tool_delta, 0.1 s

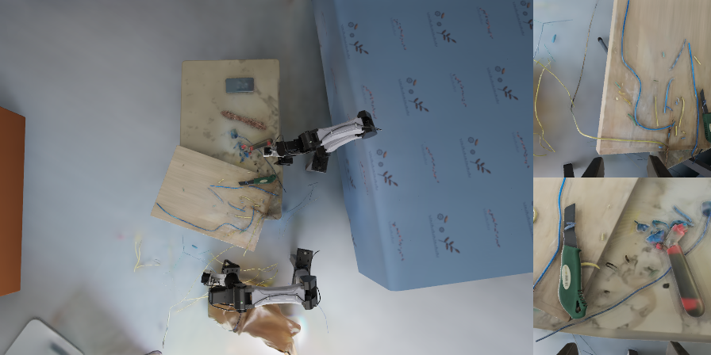R 45 1335 293, -56 83 -5, -8 1 100, 63. L -168 1245 -195, -34 82 45, 18 -42 89, 32. Camera 1496, 0 99 14, 100 0 0

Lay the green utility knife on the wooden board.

R509484512499513502499 L512508519486501494499
